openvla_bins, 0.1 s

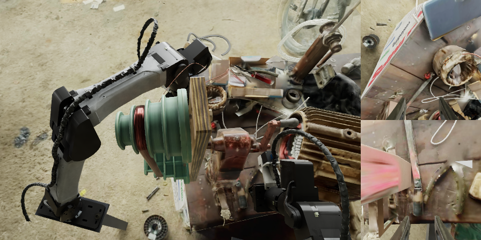R 218 199 668, -16 8 98, 99 -2 17, 34. L 22 -56 752, 19 31 93, 62 -77 13, 46. Camera 790, 0 -46 -89

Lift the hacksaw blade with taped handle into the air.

127 131 129 128 128 128 94 129 128 128 127 128 127 122
